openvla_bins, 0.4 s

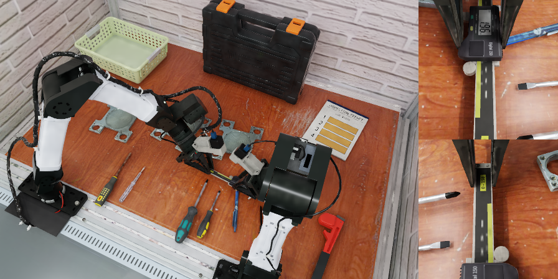R 85 123 978, -71 20 68, 47 -58 66, 37. L -1 87 1003, 58 77 27, -47 59 -66, 16. Camera 882, 0 -60 -80

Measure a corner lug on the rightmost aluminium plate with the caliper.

134 125 129 128 128 128 58 127 123 130 128 128 128 0
